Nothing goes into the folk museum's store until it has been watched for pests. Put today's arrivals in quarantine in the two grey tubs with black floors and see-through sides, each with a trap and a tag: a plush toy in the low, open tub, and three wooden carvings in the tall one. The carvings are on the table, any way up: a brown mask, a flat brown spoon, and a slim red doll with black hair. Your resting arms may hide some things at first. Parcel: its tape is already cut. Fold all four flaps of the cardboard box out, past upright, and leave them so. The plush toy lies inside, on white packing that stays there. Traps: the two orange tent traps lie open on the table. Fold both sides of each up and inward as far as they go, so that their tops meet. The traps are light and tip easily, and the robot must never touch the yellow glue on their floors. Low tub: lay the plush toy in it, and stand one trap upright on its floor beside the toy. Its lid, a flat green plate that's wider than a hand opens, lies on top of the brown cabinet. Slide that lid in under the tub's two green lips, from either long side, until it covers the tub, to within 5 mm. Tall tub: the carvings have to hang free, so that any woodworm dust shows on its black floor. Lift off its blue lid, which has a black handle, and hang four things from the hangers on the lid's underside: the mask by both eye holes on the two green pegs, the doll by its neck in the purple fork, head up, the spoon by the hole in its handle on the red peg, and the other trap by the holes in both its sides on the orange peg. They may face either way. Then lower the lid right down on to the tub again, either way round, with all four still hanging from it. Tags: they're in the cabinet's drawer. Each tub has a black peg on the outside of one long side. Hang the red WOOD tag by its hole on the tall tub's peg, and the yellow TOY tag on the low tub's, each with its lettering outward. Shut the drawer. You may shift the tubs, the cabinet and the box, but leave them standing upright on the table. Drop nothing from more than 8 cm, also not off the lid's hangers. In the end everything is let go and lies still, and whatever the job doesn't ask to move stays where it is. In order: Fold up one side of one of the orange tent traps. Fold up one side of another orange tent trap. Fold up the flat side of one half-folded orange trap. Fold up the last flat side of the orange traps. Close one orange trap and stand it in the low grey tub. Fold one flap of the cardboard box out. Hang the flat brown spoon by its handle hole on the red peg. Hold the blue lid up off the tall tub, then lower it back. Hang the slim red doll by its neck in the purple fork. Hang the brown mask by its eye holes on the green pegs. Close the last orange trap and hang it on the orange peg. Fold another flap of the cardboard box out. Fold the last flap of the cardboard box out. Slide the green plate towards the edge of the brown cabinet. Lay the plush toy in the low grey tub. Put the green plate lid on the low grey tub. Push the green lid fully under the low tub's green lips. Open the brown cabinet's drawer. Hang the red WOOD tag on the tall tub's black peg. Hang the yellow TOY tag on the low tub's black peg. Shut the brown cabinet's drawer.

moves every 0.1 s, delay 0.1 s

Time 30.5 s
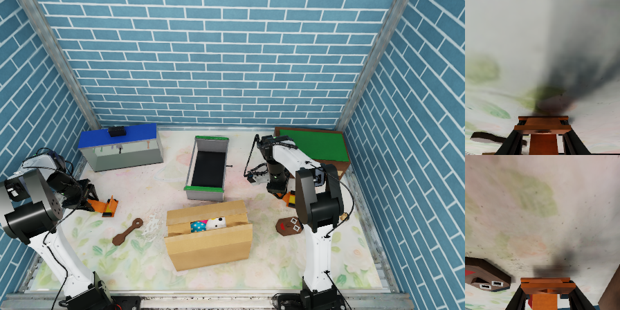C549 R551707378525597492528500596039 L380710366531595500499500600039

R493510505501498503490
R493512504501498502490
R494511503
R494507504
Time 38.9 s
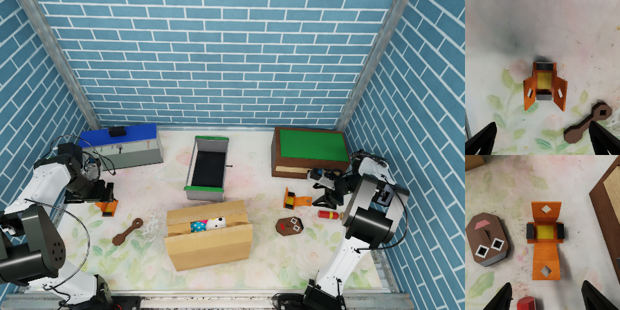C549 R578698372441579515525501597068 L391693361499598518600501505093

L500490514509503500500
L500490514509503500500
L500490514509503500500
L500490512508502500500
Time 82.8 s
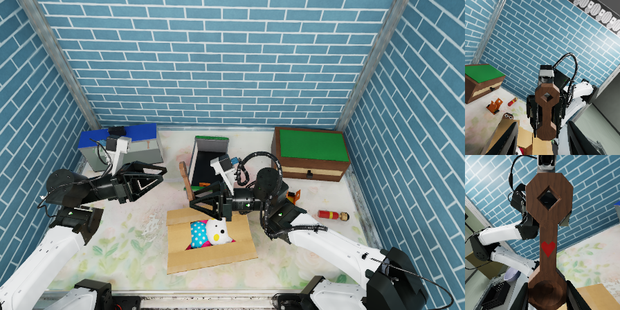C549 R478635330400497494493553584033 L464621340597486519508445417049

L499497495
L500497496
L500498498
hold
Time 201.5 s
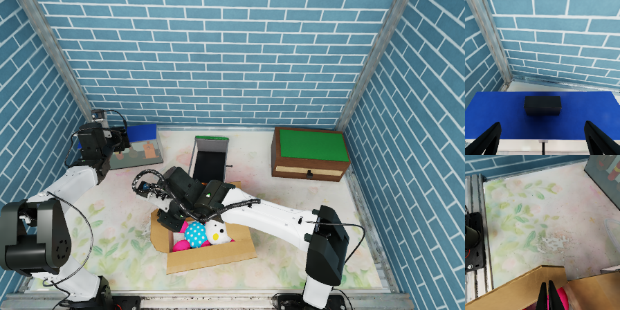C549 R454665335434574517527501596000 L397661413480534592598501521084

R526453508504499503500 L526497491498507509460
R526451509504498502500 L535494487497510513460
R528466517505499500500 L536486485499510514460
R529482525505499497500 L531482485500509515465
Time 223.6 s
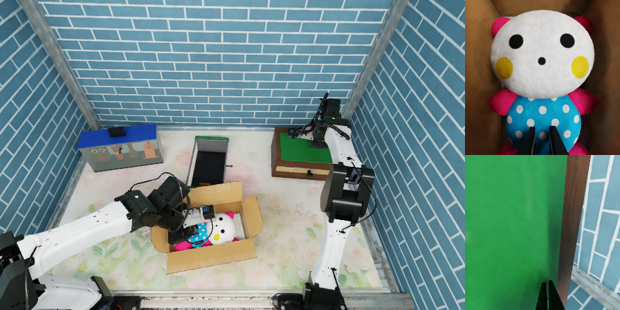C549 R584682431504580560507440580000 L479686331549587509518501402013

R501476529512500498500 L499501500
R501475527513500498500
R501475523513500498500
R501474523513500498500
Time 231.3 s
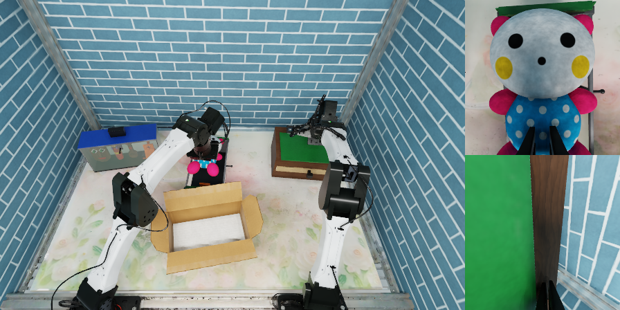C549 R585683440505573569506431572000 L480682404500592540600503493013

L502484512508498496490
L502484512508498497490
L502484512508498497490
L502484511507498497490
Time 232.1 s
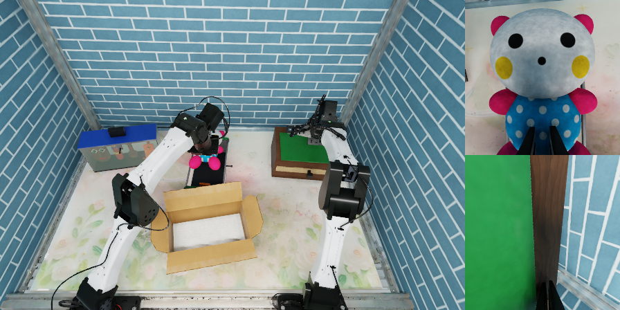C549 R585683440505573569506431572000 L481678407502589546600501495013

L499498498
L500495498
L499495498
L499495498
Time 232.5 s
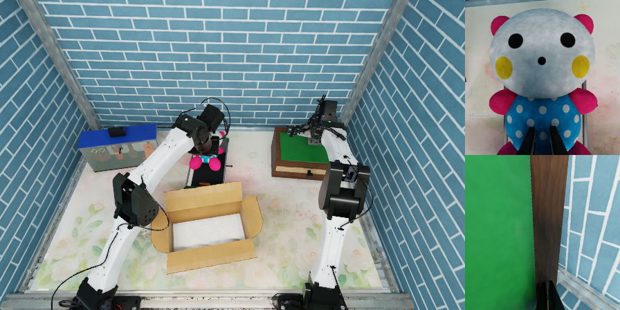C549 R585683440505573569506431572000 L481679408501589546600501495013

L499495498
L500494499
L500494499
L500496499
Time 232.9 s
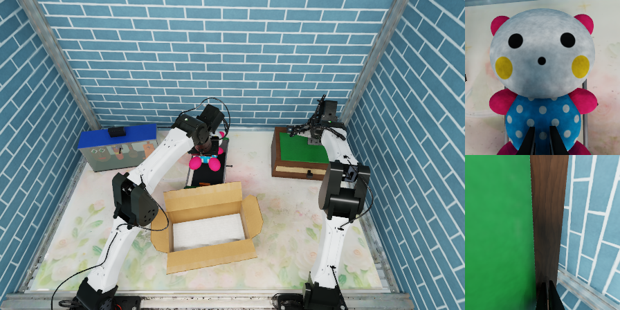C549 R585683440505573569506431572000 L481679407501589546600501495013

L500497499
hold
hold
L501503500
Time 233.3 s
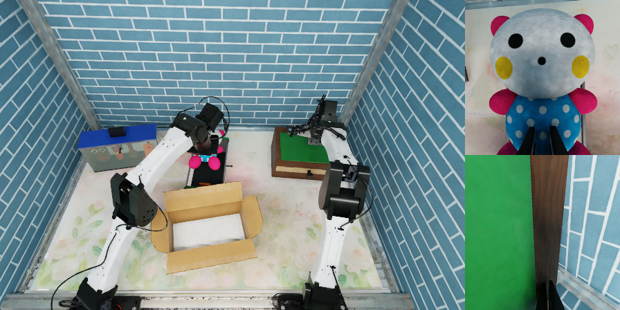C549 R585683440505573569506431572000 L481677407502588547600500495013

L501503500
L501503500
L501503500
R500500494 L503513500496501500490
R500500489 L505523499492501500490
R500500484 L506532500492501500490
R500499481 L504546499491501501490
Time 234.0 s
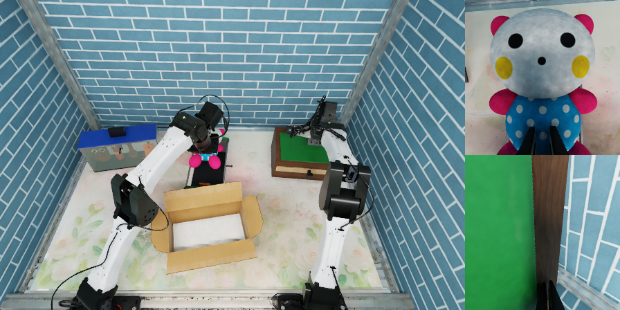C549 R584683438505571570505430571000 L482676408504588548600498495013

R501499480 L502557495490501502490
R502500479 L503546498495501500490
R503500484 L506525504502500496490
R504500488497502499500 L508509508506500494490
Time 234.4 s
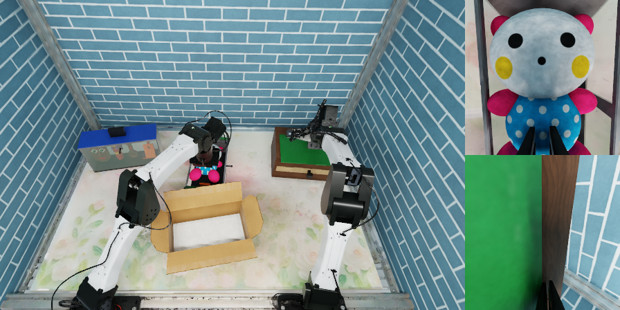C549 R583683434504571570505430571000 L480697405497594535600505494013

R505501492497502499500 L509499509506500494490
R505501492497502499500 L508500508505500495490
R505501493498502499500 L506505505503500496490
R505501493498502499500 L503509502
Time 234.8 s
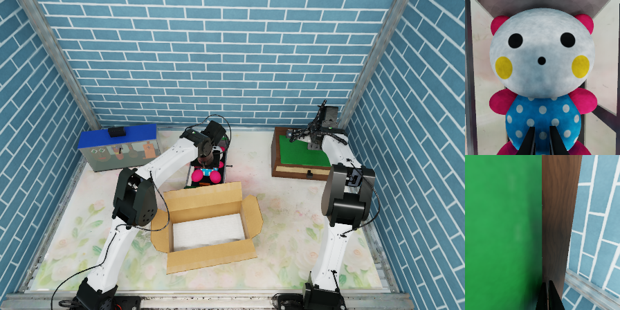C549 R583683434504571570505430571000 L481700407500592539600502495013

R505501493498502499500 L503508501
R505501494498502499500 L503503502
R505501494498502499500 L503503501
R505500494498502499500 L503504501
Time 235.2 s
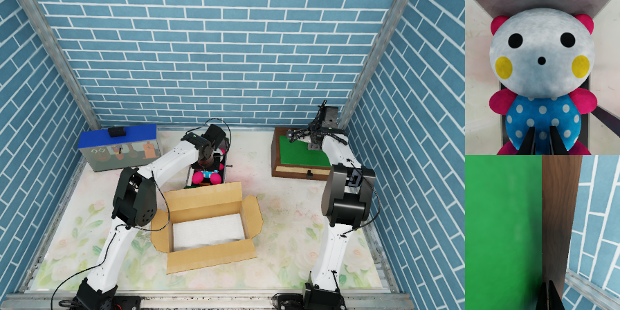C549 R583683433504571570505430571000 L481703407500592539600502495013

R505501494498502499500 L502505500
R505500494498502499500 L502503500
R505501494498502499500 L502502499
R505500494498502499500 L501501499
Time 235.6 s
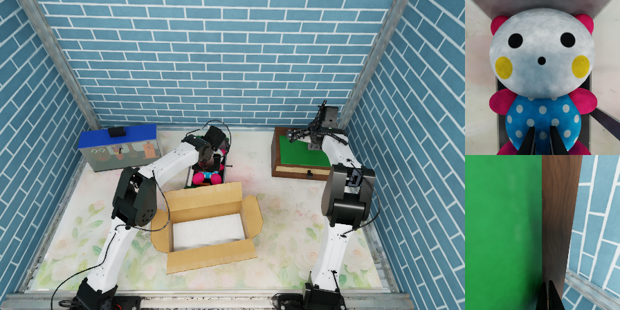C549 R583683433504571570505430571000 L482705407501592540600501495013

R505500494498502499500 L501500498
R505501494498502499500 L501500498
R505501494498502499500 L501500498
R505501494498502499500 L501500497
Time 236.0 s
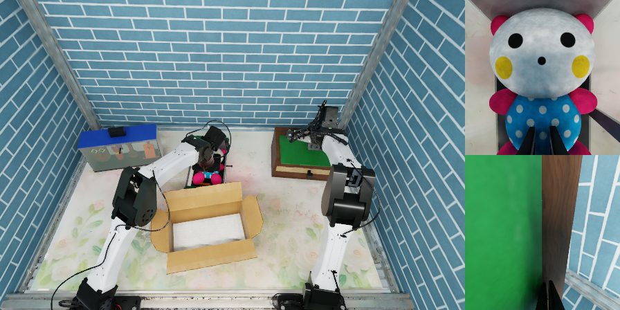C549 R583683433504571570505430571000 L482705407501591541600501495013

R505500494498502499500 L501500497
R505500494498502499500 L500500498
R505501494498502499500
R505501494498502499500
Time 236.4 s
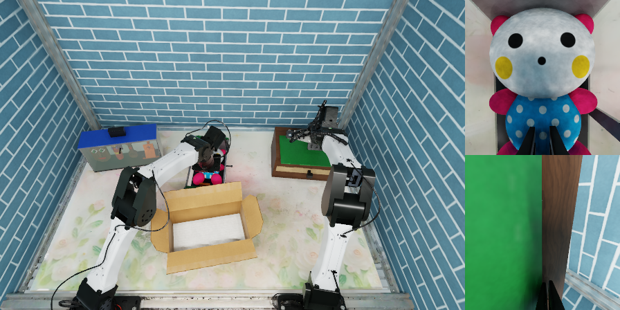C549 R583683433504571570505430571000 L482705407502592540600500495013

R505501494498502499500
R505489494498502499500 L500500499500500500534
R504478493 L500501499500500501534
R498466488502504498500 L500501499500500501524
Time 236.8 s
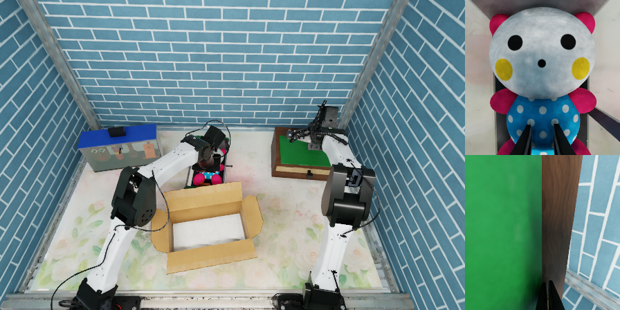C549 R583683432504573568505432573000 L482704407502592540600500495045

R492456484507506496500
R488448484512507494500
R485447483519510492500
R487445486526514489500
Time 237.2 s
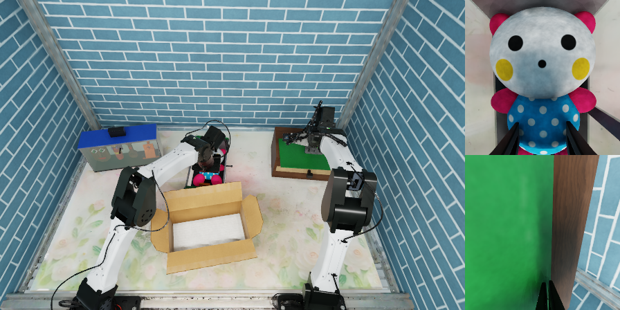C549 R578682424506577564506436576000 L482704407502592540600500495045

R494442485533517487500
R499439485537518486500
R507438498535516489500
R511435497534514490540
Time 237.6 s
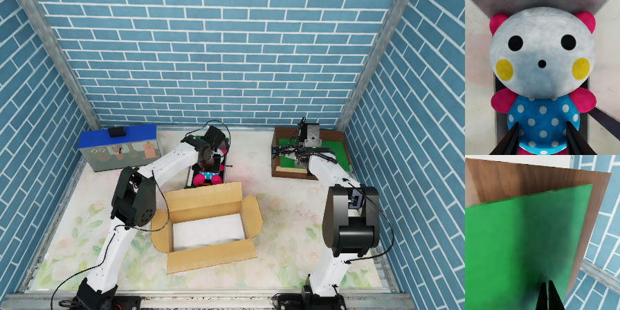C549 R571682411519569569505429570000 L482704407502592540600500495045

R512433493534513490540
R510435481533512489531
R508451473529511489507
R507456475529511490500
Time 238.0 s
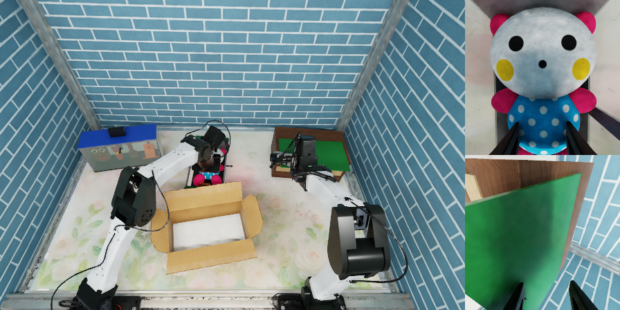C549 R570678400530555578502418557045 L482704407502592540600500495045

R507462474528511490500
R508458488526510493500
R508460492527510494500
R508460495531511496500
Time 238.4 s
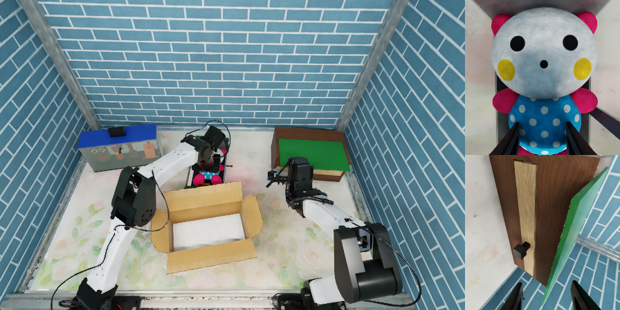C549 R570684389538548579497416554045 L482704407502592540600500495045

R506470487531511496500
R506464494529510498500
R506462505534509501500
R506460514537508504500
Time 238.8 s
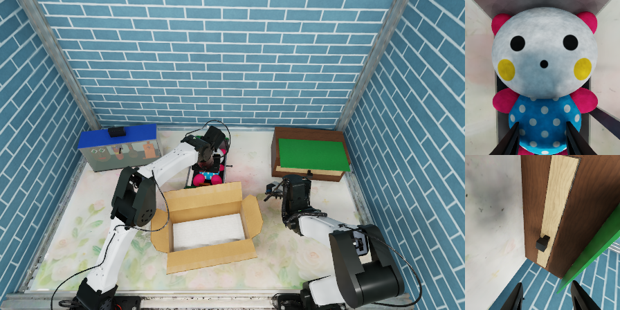C549 R570691382543543580494413550045 L482704407502592540600500495045

R505469514537507505500
R504466514533506505500
R503453522534504506500
R503444528535503507500
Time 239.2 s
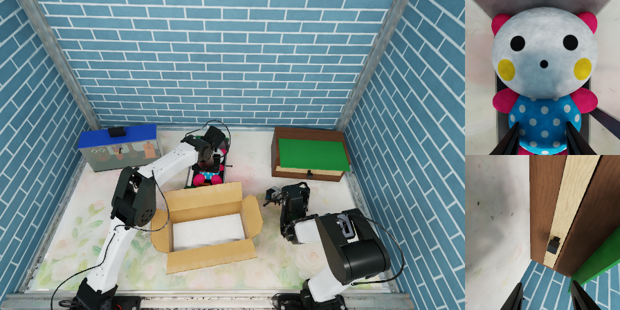C549 R571698382544534583496408540045 L482704407502592540600500495045

R504446529533502506500
R504450527530501505500
R504449526529501505500
R503447525528500505500
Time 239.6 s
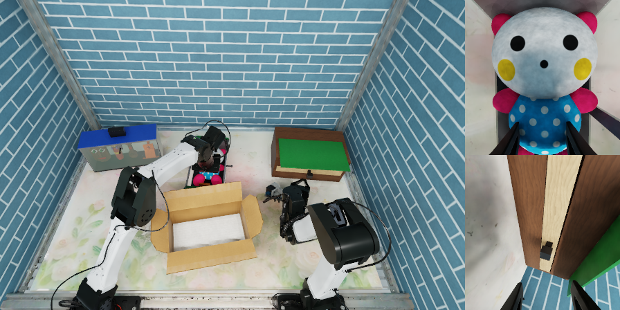C549 R572698385543528586498405531045 L482704407502592540600500495045

R503447526528500505500
R503448525528500504500
R502449522526501503500
R502449518524501503500
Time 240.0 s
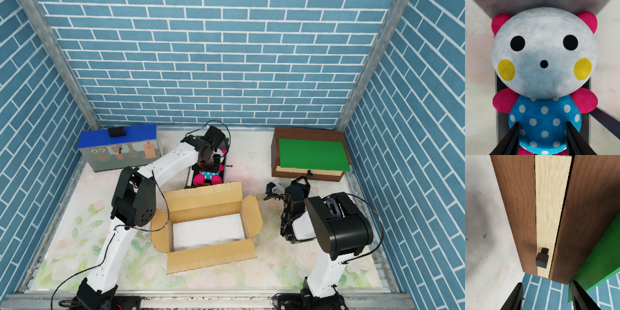C549 R571698388541524588500404527045 L482704407502592540600500495045

R503447516523502503500
R504448515522502503500
R504449515522503502500
R504449514522503502500
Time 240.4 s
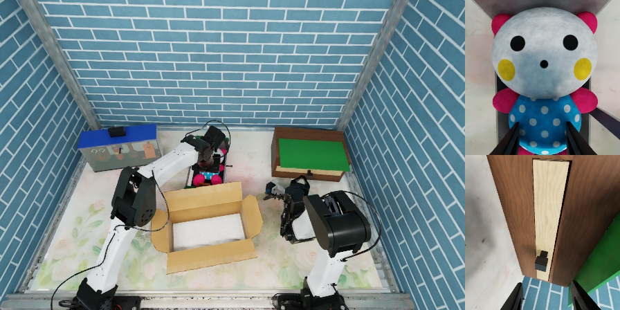C549 R571697389540523589500403525045 L482704407502592540600500495045

R503452512521503502500
R503462507517502502500
R503470503513502502500
R503477501510502502500
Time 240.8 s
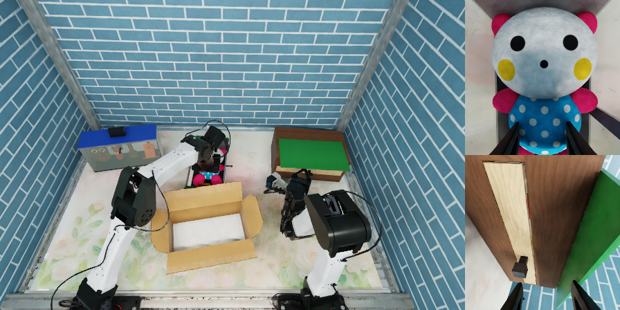C549 R571690392540514591501401515045 L482704407502592540600500495045

R502479501509501502500
R501484501508501501500
R501489501506501501500
R500494501503500501500
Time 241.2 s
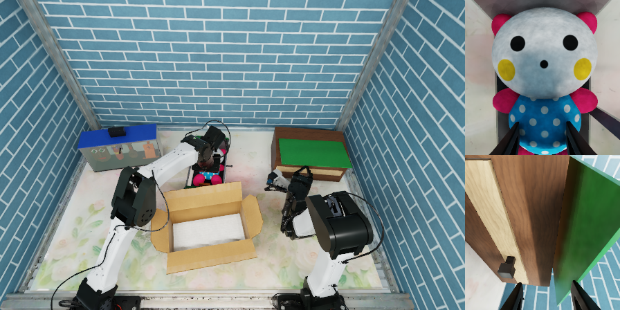C549 R572685393541508591503400507045 L482704407502592540600500495045

hold
R499502501
R499504500
R499506500
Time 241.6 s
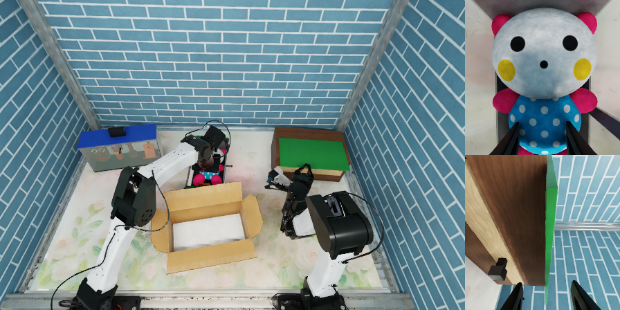C549 R572684393541506591503400505045 L482704407502592540600500495045

R499506500
R499505499
R500505499
R500505499
R500505499
R500504499
R500503499
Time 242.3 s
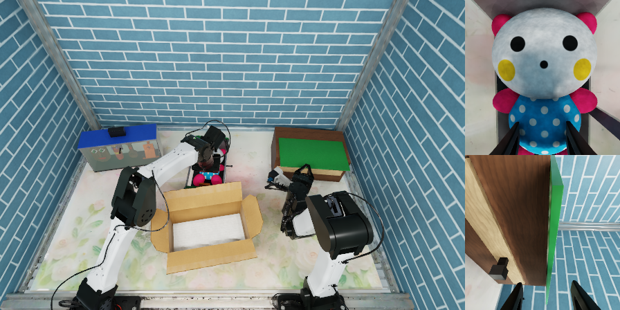C549 R572684393542507591503400506045 L482704407502592540600500495045

R500502499
R500501500
R500501500
hold
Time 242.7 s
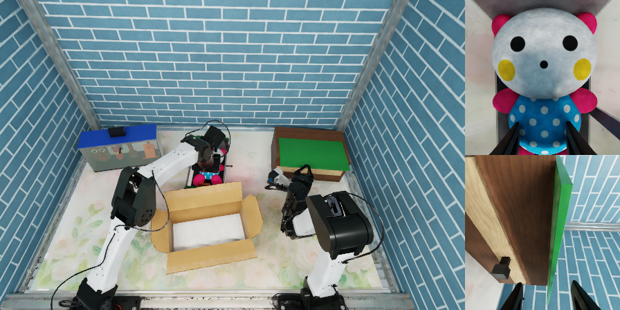C549 R572685393542507591503400507045 L482704407502592540600500495045

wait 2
R499501503
R498501506
R498501507
R498501509
R498502511
R499504511
R499505511
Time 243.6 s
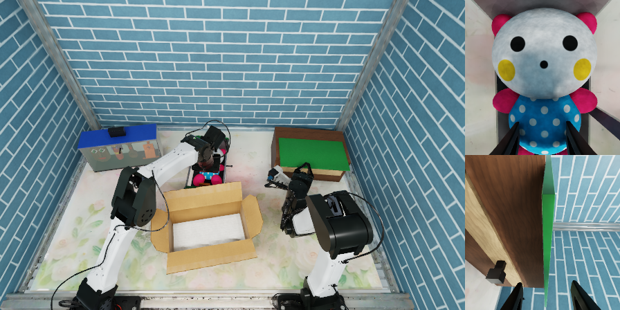C549 R572683394542506591504400505045 L482704407502592540600500495045

R500505511
R499505510
R499505508
R499506505
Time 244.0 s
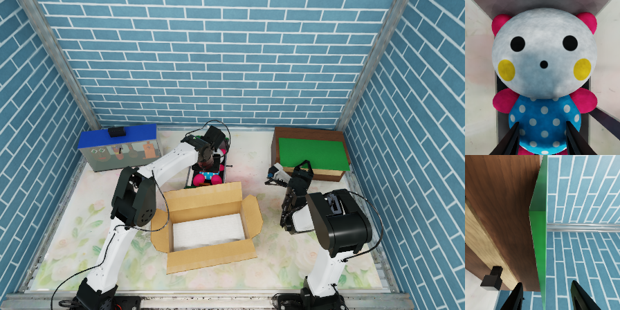C549 R572683396542506591504400505045 L482704407502592540600500495045

R499507504
R499506504
R499506504
R499504504
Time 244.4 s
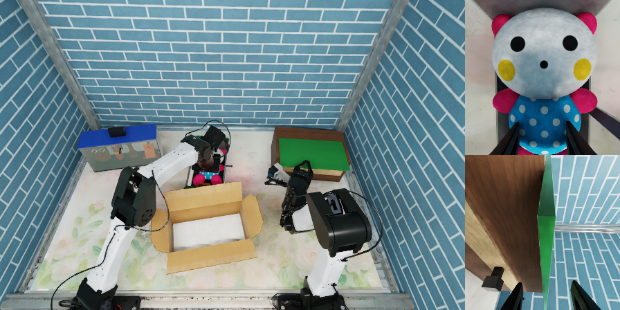C549 R572684397541507591503400506045 L482704407502592540600500495045

R499502503
hold
hold
hold
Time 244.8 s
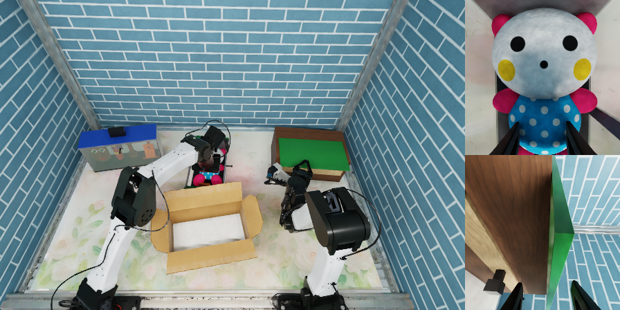C549 R572684398541507591503400506045 L482704407502592540600500495045

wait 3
R500500500500500499460
R500500500500500499460
R500500500500500500476
R500504499
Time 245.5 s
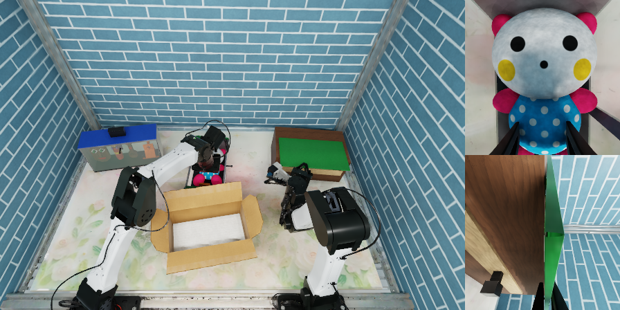C549 R572683398541506591503400505004 L482704407502592540600500495045

R500504498
R500504498
R500504499
R500504499
R500504499
R500504498
R500504499
R500504499
R501504499
R501504499
R500504499
R500504499
R500504499
R500504499
R500504499
R500504499
R501504499
R500503499
R500503499
R500503499
R501503499
R501503499
R500503499
R500503499
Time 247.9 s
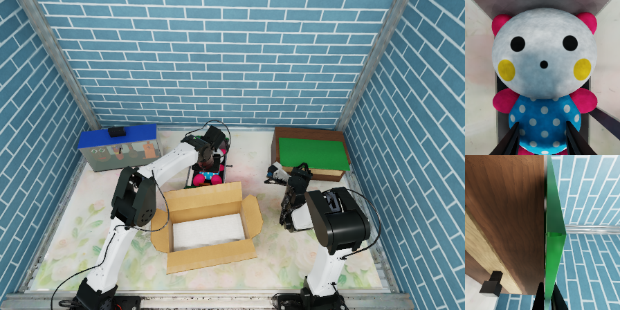C549 R572683398541506591503400505004 L482704407502592540600500495045

R500503499
R500503499
R500503499
R500503499
R501491499 L501488498502500500500
R501479499 L501476496503501500500
R503464495501494500497 L500457494508500500500
R505451492503488500497 L500439492514500499500
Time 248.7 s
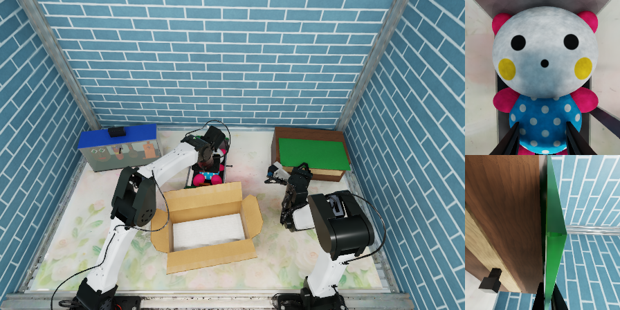C549 R572681397540510591503401510004 L481704406501592540600501495045

R499447494506481500497 L489438496515501498487
R488445498509475500497 L478448502513500498487
R475450505511471499498 L469468510509500498493
R462450510513467498498 L463487514505500500500
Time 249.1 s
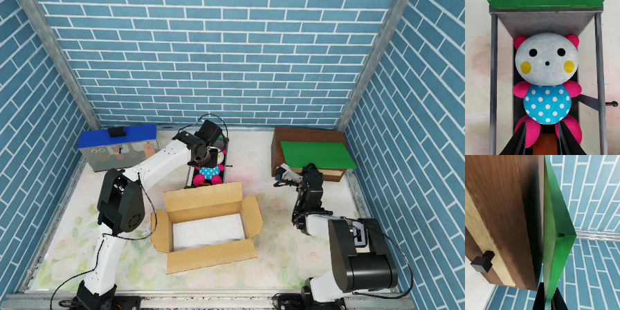C549 R576676392527517595505402517004 L478688405503587550600499495033

R454450514515464498498 L461496513503501501500
R452449515516462498498 L465493511503503500500
R454447515516462499498 L482486506504504498500
R456445514517461499498 L496481503505505497500
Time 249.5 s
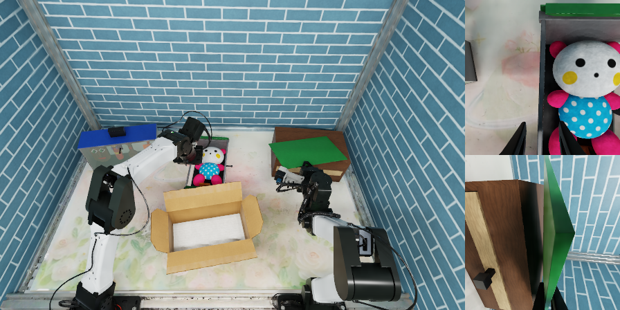C549 R567675394501519598505402519004 L463693410498588548600503499033

R461445511518461498498 L506480501505505497500
R467446508519461498498 L508484498504505497500
R471448503520462497498 L508486497503504497500
R471451499520462497498 L508486497503504497500
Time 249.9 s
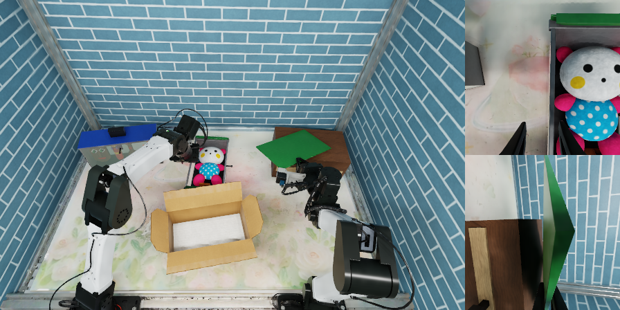C549 R562673396471518594506402521004 L463691410499587550600502498033

R467456494521461496498 L506487498503503498500
R463461491522461495498 L505491499502502498500
R459467487522461495498 L502497500
R458471485522461494498 L500502500
